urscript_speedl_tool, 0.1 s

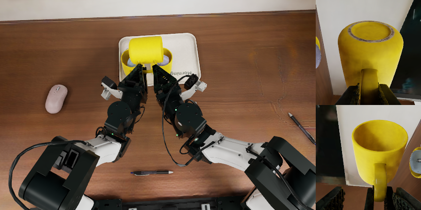R -3 676 345, -42 0 91, 10 99 5, 49. L -56 695 374, 24 -4 97, -13 -99 -1, 14. Camera 907, 0 94 35, 100 1 0

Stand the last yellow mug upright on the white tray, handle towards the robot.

speedl(in_tool([-0.001, 0.007, 0.057, 0.00, 0.00, 0.00]), a=5) # right
rq_move(116) # right
speedl(in_tool([0.000, 0.000, 0.000, 0.00, 0.00, 0.00]), a=5) # left
rq_move(255) # left
